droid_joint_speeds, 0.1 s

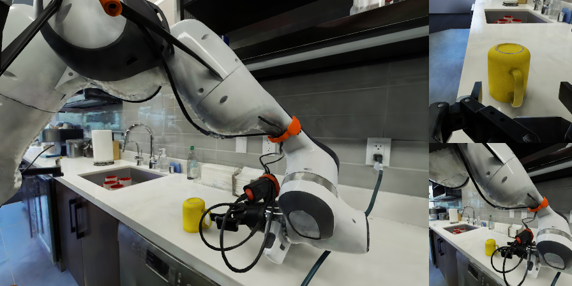R joints -33 36 -5 -101 54 74 33, 503 -93 99, -3 98 -20, 100 3 0, 89. Camera 109 -429 359, 73 67 -9, 68 -74 0

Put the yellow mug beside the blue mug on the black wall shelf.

[0.09, 0.02, 0.03, -0.07, 0.01, 0.08, -0.02, 0.00]
